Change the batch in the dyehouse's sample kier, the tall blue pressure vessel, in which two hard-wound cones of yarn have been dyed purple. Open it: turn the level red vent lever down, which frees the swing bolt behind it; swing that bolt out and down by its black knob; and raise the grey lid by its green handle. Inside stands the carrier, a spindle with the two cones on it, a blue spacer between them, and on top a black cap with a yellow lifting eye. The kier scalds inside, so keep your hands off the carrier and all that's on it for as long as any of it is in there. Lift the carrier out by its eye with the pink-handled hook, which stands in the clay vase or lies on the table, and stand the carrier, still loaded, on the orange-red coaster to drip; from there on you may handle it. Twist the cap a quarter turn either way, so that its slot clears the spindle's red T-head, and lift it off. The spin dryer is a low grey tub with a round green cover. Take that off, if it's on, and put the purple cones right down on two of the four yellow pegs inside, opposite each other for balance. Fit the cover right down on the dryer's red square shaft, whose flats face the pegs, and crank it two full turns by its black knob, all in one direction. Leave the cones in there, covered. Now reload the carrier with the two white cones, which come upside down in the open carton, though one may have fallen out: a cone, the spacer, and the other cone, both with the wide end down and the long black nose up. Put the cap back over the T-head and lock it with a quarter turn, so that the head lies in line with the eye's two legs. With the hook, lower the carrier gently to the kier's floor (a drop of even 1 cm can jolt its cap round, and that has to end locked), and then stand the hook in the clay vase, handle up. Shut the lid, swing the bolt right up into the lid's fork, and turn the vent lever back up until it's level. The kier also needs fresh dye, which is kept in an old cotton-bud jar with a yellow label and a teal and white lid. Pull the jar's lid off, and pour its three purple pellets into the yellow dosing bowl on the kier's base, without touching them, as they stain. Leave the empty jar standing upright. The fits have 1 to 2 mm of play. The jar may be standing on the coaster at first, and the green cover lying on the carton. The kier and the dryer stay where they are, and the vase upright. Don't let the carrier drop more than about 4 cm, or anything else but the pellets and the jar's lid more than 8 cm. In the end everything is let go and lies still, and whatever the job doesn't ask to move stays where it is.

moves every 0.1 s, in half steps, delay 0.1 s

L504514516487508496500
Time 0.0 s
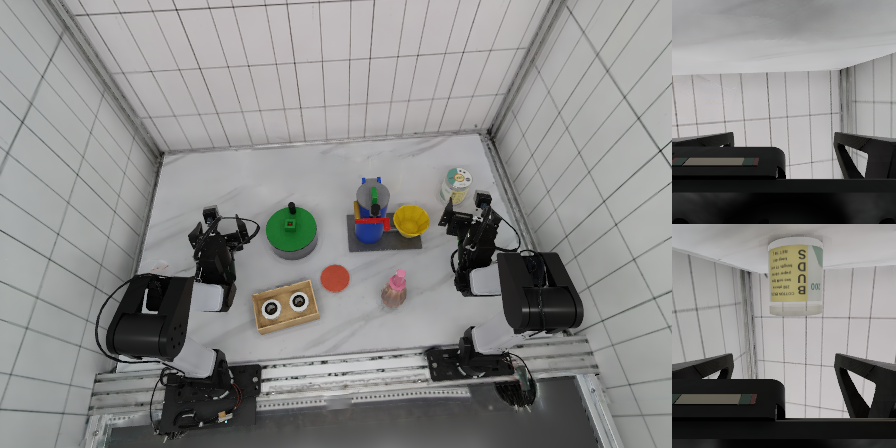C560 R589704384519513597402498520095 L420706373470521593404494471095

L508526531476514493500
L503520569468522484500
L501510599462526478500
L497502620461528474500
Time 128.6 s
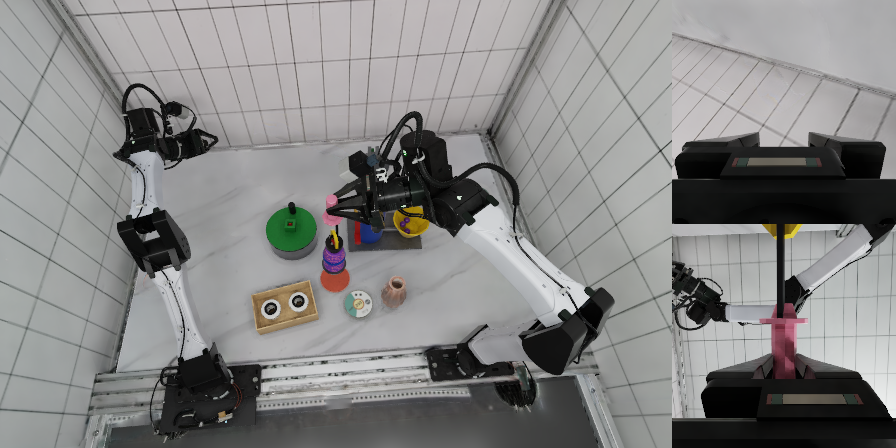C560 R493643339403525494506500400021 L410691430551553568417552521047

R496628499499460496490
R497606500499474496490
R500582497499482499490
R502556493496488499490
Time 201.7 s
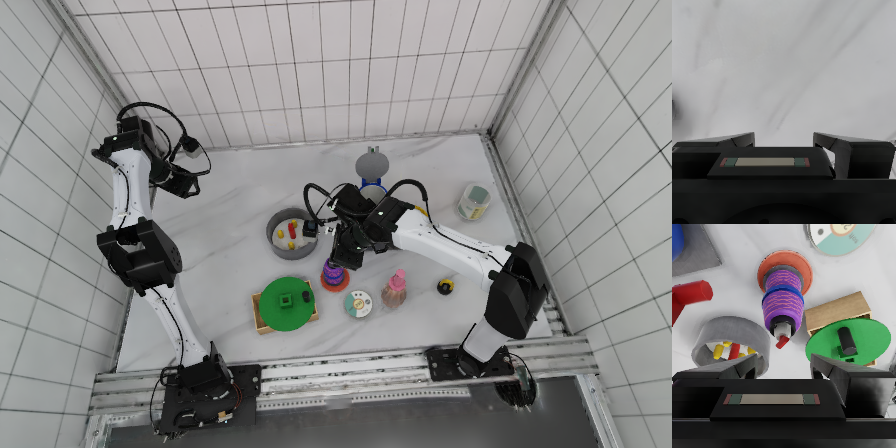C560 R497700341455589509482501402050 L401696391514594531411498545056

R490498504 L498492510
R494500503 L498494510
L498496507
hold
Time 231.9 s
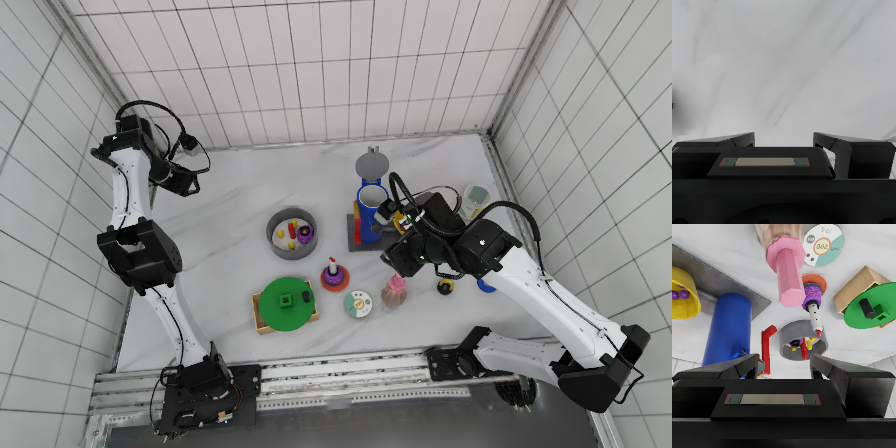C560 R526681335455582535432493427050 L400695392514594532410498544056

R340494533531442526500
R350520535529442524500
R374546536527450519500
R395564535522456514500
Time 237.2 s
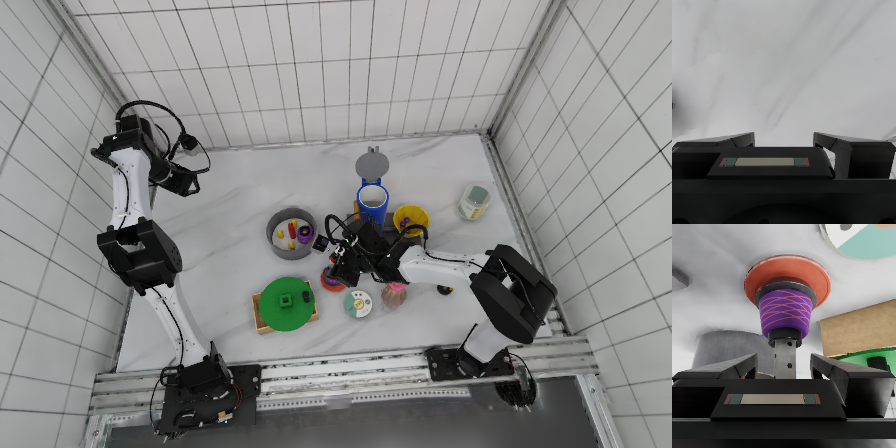C560 R492720343435572523469502405050 L400695392514594532410498544056

R510520493
R510520493
R510518493
R510518493
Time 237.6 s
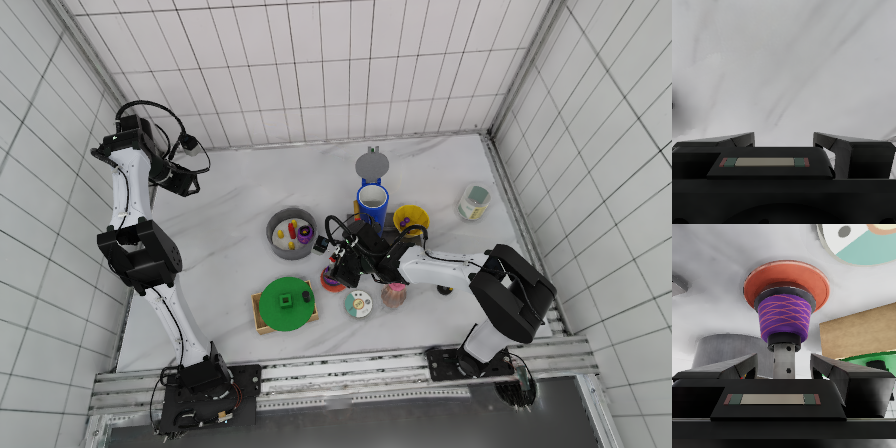C560 R493721343435573522469502405050 L400695392514594532410498544056

R510516493
R507510496
R501504499
hold
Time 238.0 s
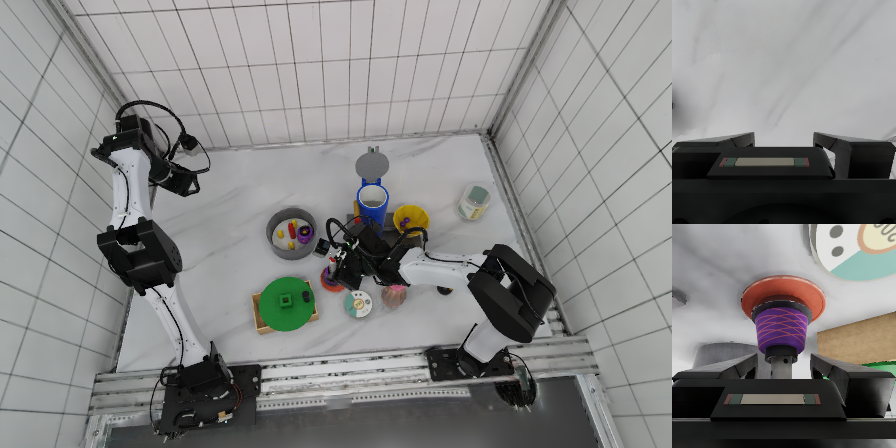C560 R494723342436574522469501405050 L400695392514594532410498544056

hold
hold
hold
R500500500500500500472
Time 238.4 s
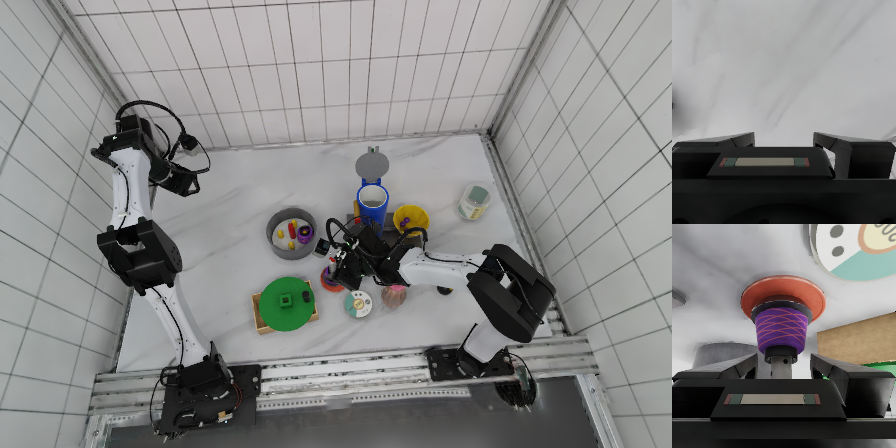C560 R494723342436574521469501405050 L400695392514594532410498544056

R500500500500500500472
R500500500500500500485
R500500500500500500494
R500500500500500500494
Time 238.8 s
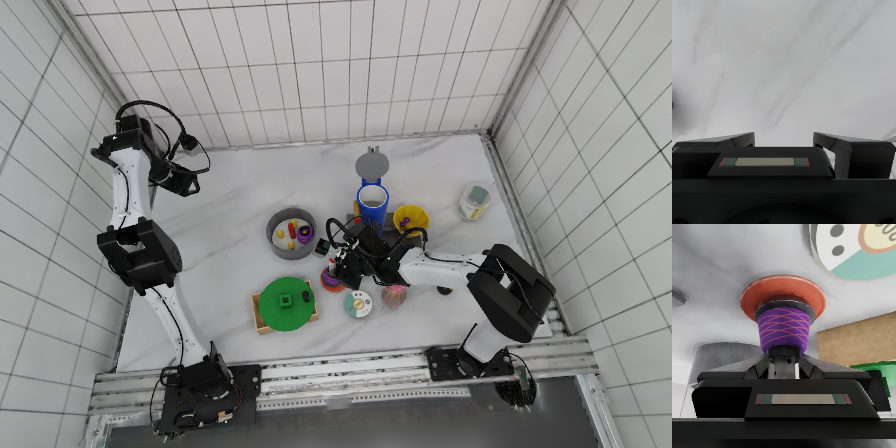C560 R494723342436574521469501405029 L400695392514594532410498544056

R500500500500500500494
R501500499500500500504
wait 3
R503486497499500499500
R504470496497500497500
R507450493496500496500
R510430493494500494500
R507408496
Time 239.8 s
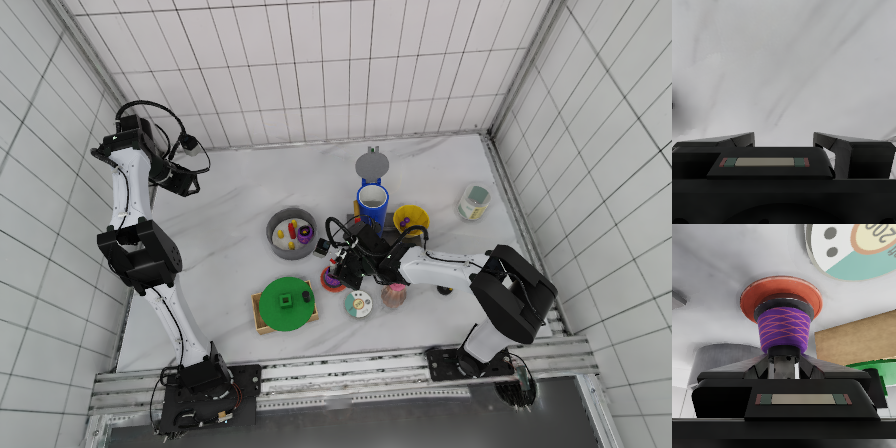C560 R494721341437575520469500405029 L400695392514594532410498544056

R507402493
R509404492
R510406490
R511410492
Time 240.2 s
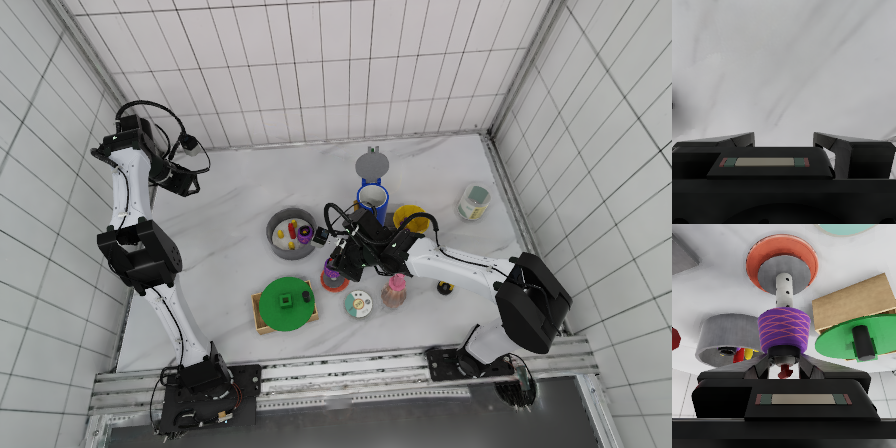C560 R494708341437575520470500405029 L400695392514594532410498544056

R511414489
R507412493500502500500
R503408497503502503500
R503424500
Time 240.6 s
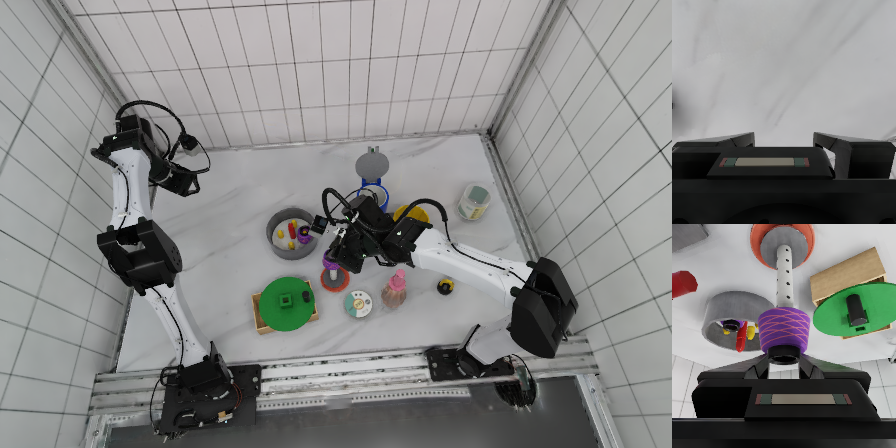C560 R494696342437575520470500405029 L400695392514594532410498544056

R506444500
R509466497
R510476496
R506474497
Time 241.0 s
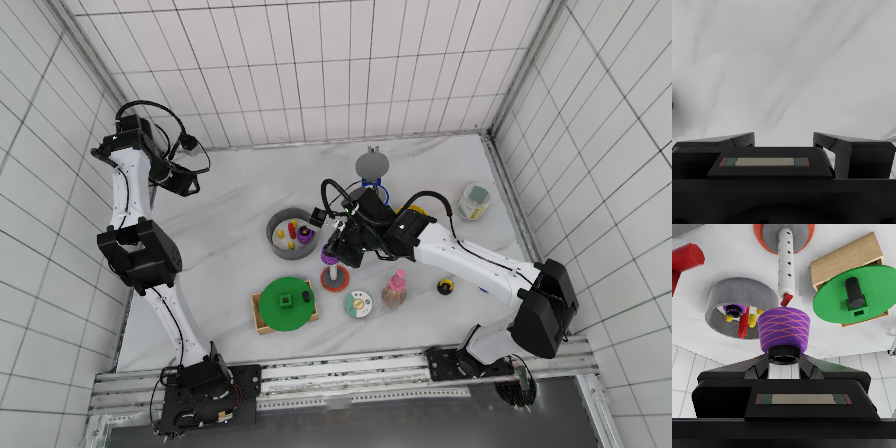C560 R493691342437575520470500405029 L400695392514594532410498544056

R504472499
R504470501
R503474500
R503480500
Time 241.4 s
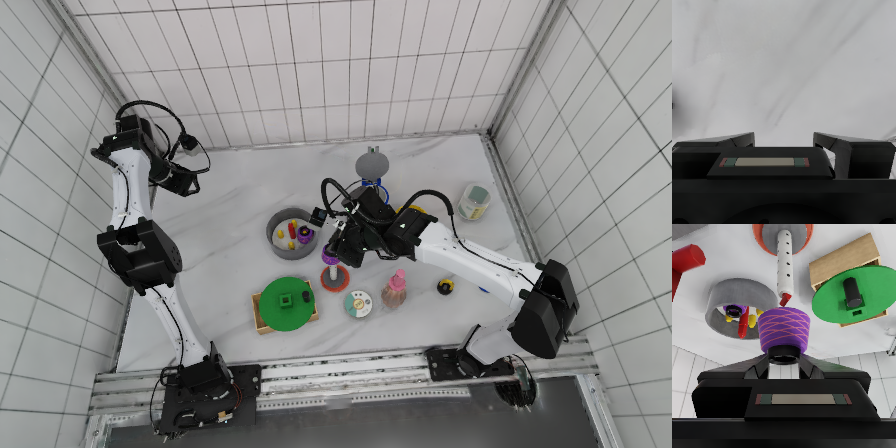C560 R494690342437575520470500405029 L400695392514594532410498544056

R503492500
hold
hold
hold
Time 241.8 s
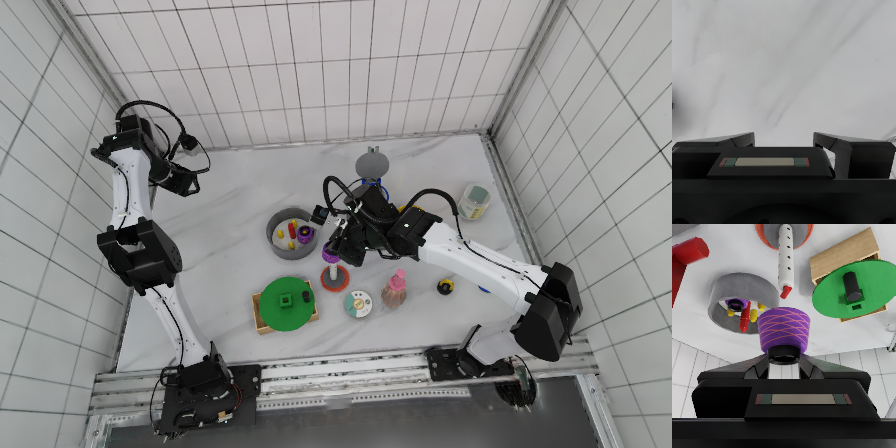C560 R494688342436574521469501405029 L400695392514594532410498544056

hold
hold
R490506513497496500500
R478512524496494499500
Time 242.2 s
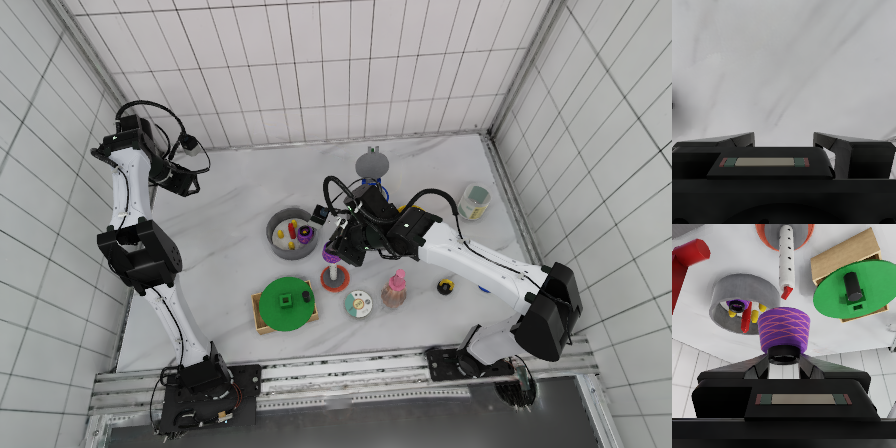C560 R494688342437574522468501405029 L400695392514594532410498544056

R450514546496486499500
R426524561494478497500
R410534574494472497500
R406540575494468500500
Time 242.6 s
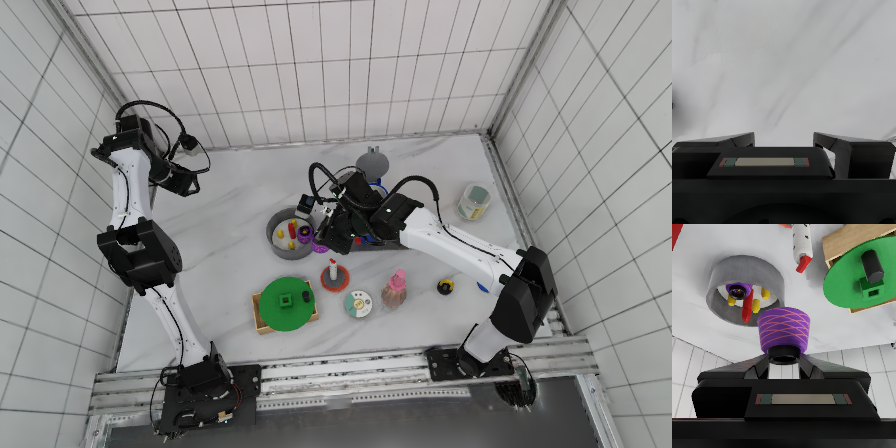C560 R485687350436574519472500404029 L400695392514594532410498544056

R407552571493466498500
R410562568493466498500
R411572561494466497500
R414580553494466497500
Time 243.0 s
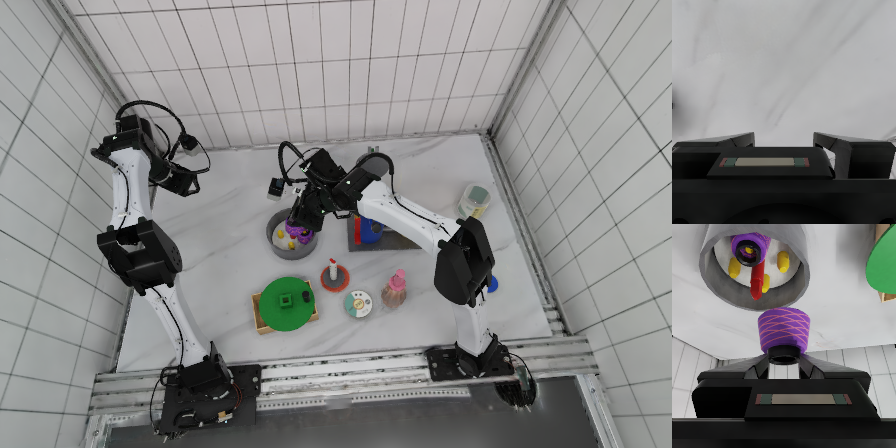C560 R468693364434574511484500401029 L400695392514594532410498544056

R432576541497472500500
R449570533499478501500
R479566512497484500500
R494562503497488500500
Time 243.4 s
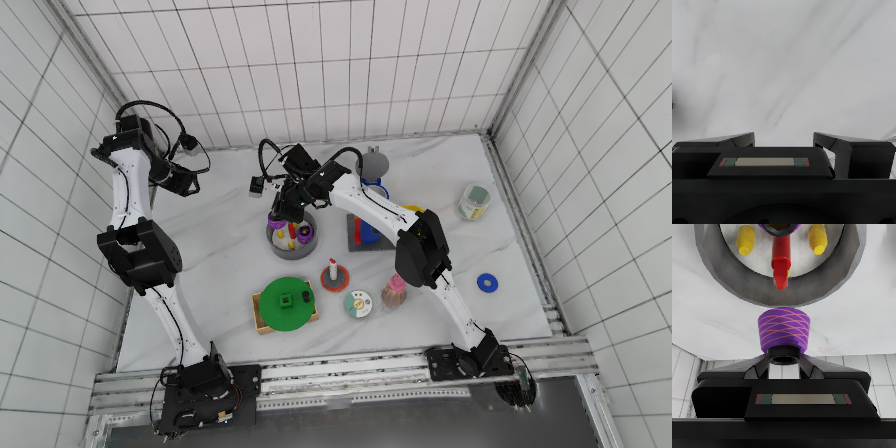C560 R455702373432574505494502400029 L400695392514594532410498544056

R503548497496492501500
R503536497496492501500
R500518500499494504500
R499510501499494504500
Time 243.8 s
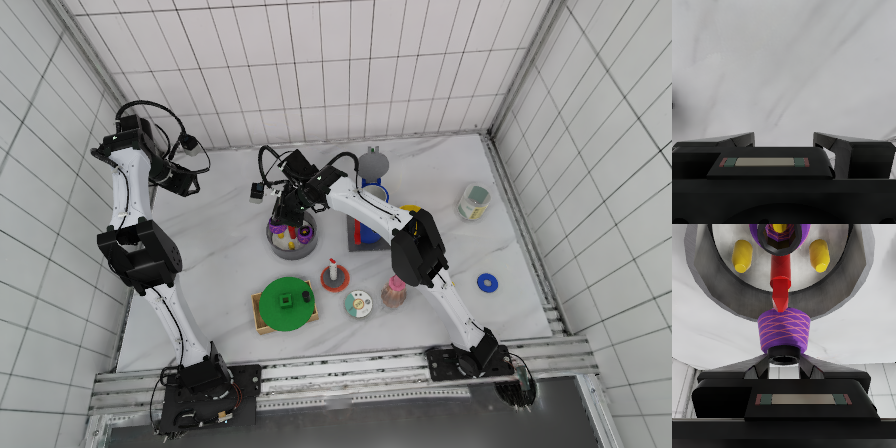C560 R455708372434575503496500400029 L400695392514594532410498544056

R500510500499494504500
R501512499497494503500
R503512500497494503500
R503512500
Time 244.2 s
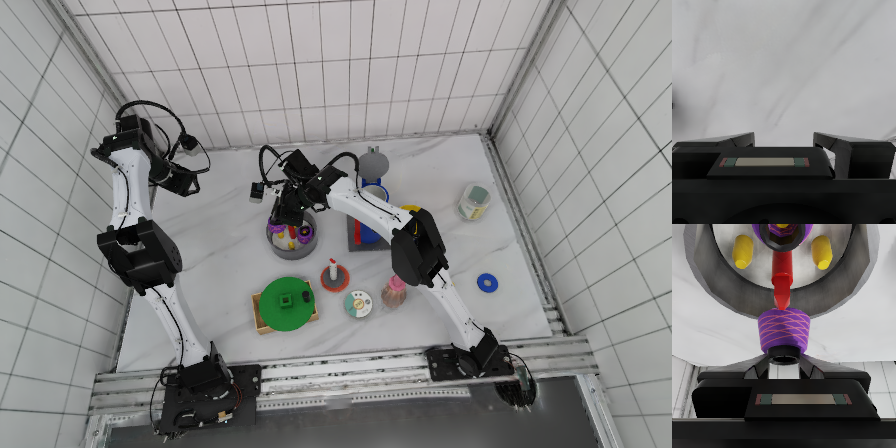C560 R455707373432574502498501400029 L400695392514594532410498544056

R501510499
R500510497
R499508499
R499506499
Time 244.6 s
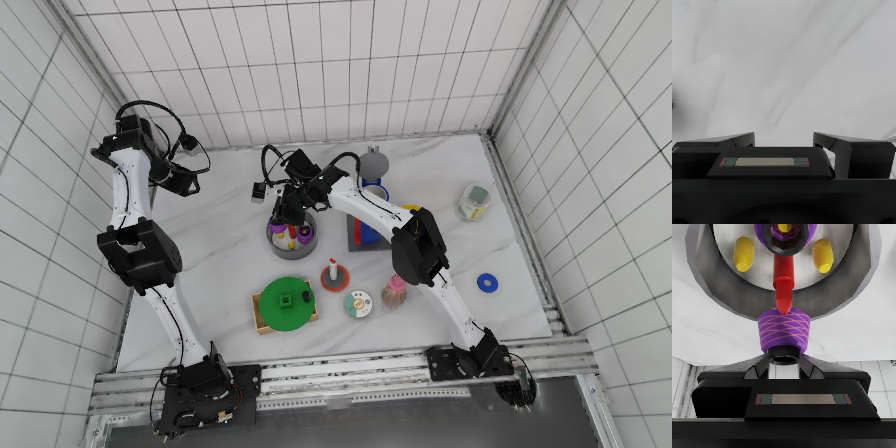C560 R455708373431573501499500400029 L400695392514594532410498544056

R500506500
R500506500
R500506500
R500506500
R500506500
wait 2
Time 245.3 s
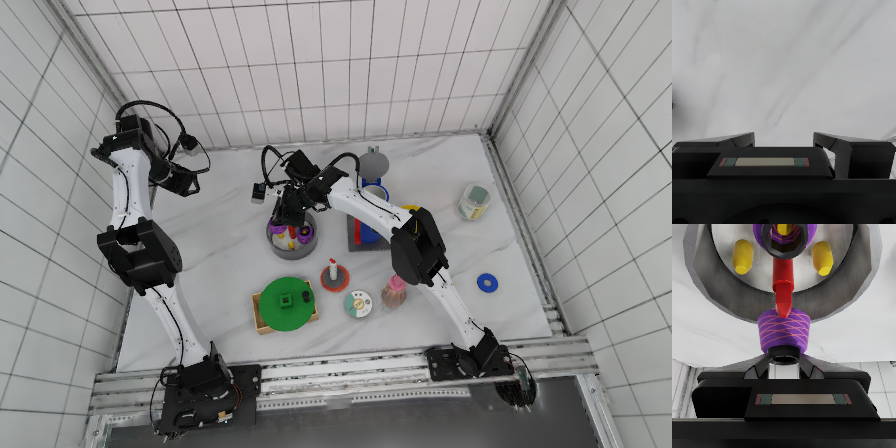C560 R455709373432573500499500400029 L400695392514594532410498544056

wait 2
R497500500
R496502501503502500500
R496506501
R499512504
R500518506
R500516506
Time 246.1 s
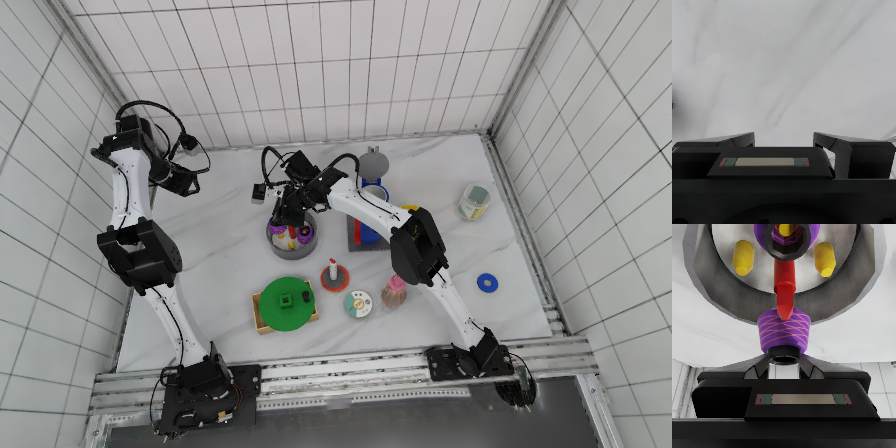C560 R455710373432573500499500400029 L400695392514594532410498544056

R500514506
R500518506
R501524504
R501522504
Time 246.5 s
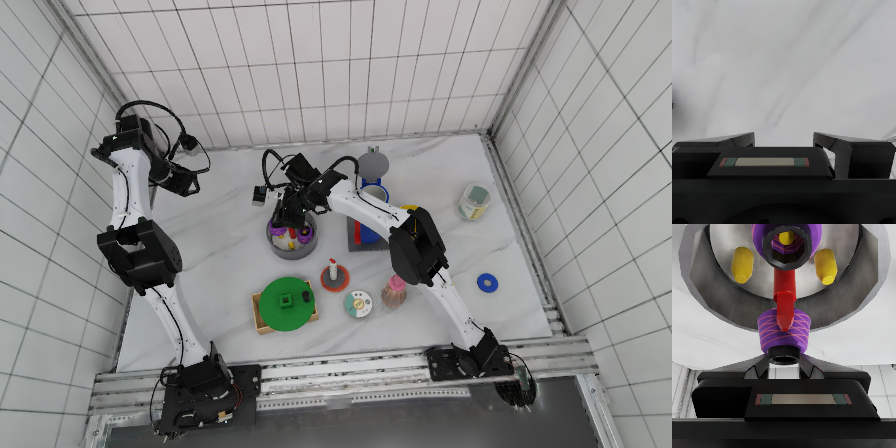C560 R455712373432573500499500400029 L400695392514594532410498544056

R500516506
R500516506
R500516506
R501522504
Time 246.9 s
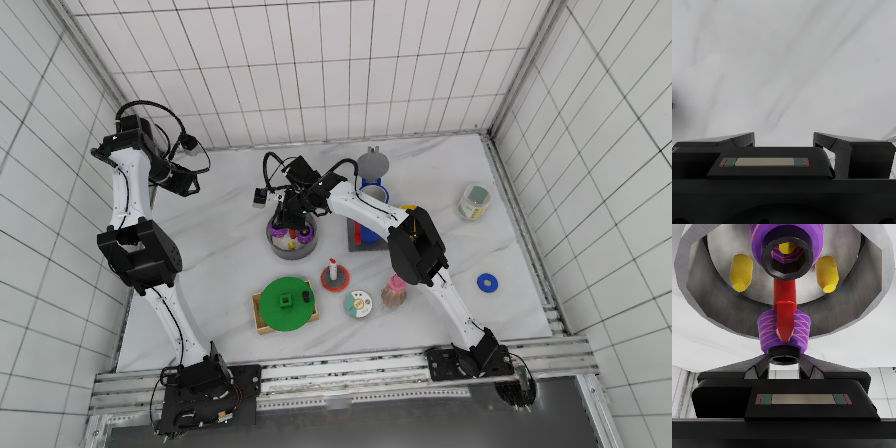C560 R455714373431573501499500400029 L400695392514594532410498544056

R501524504
R503522506
R501520507
R503524506
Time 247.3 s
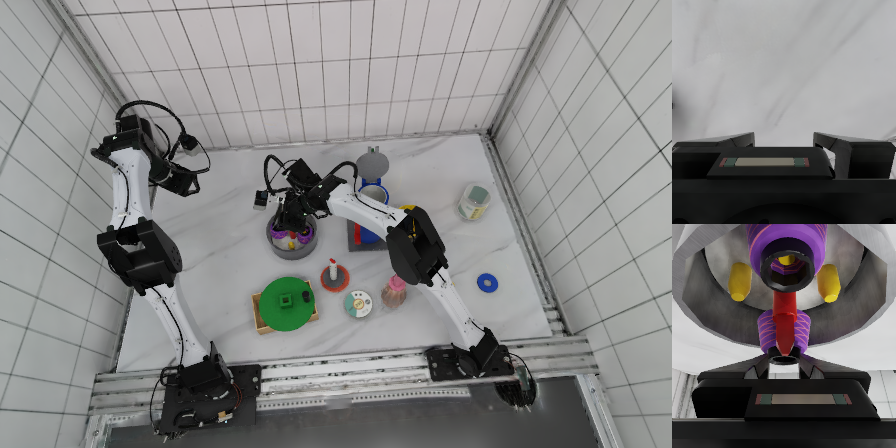C560 R455717373431573501499500400029 L400695392514594532410498544056

R501522504
R503524503
R503524503
R504524501
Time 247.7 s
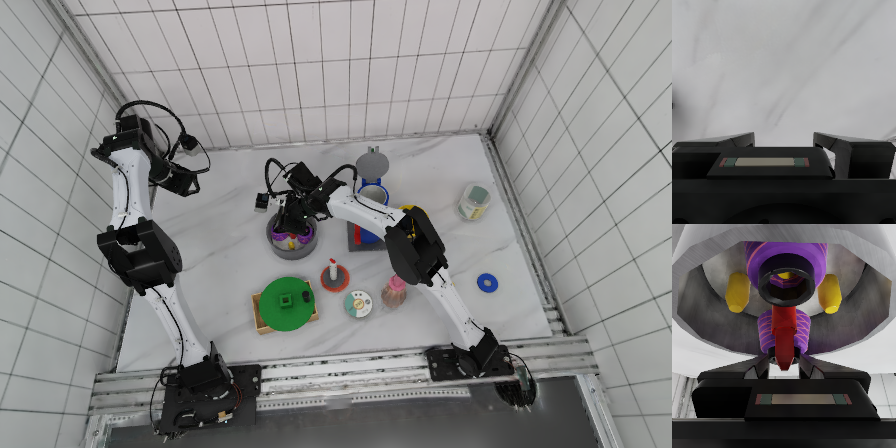C560 R455719373431573500499500400029 L400695392514594532410498544056

R504524501500502497500
R503518503
R503512503
R503508503
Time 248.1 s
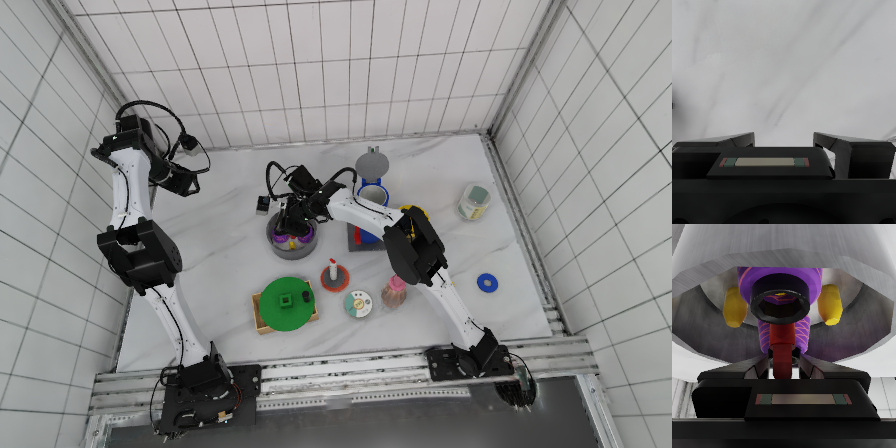C560 R455722372432573500499500400029 L400695392514594532410498544056

R503506503
R503506503
R501504501
R501504501
R503504503
R503504503
R503504503
R501504501
R503504500
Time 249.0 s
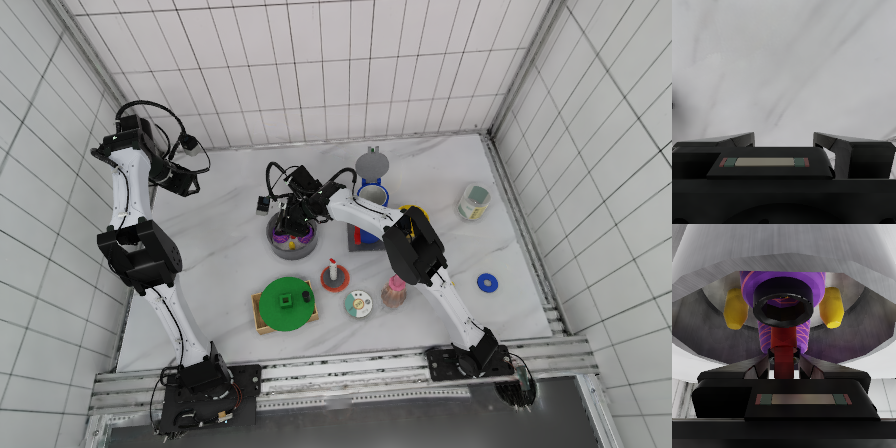C560 R455722373432573501499500400029 L400695392514594532410498544056

R501504499
R501504499
hold
hold
